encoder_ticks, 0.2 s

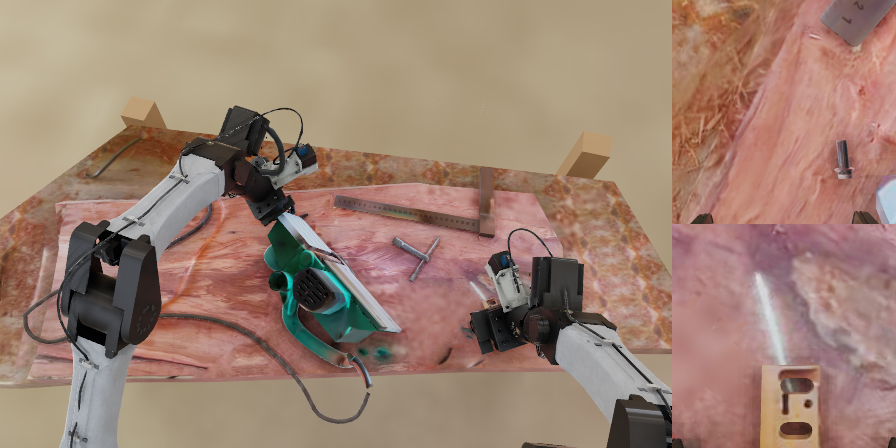R joints -7 78 29 -18 -9 -21, 263 -316 16, 39 11 -92, 28 -96 0, 91. L joints -22 138 115 -45 15 38, 496 62 44, 24 -37 -90, -89 -46 -4, 63. Camera -12 -30 893, 47 -1 -88, -3 -100 0
1968,2941,2377,1839,1942,1806,91,1799,3617,3356,1534,2217,2480,63

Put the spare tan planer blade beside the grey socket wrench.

1969,2939,2373,1846,1944,1809,92,1792,3626,3357,1535,2218,2478,64
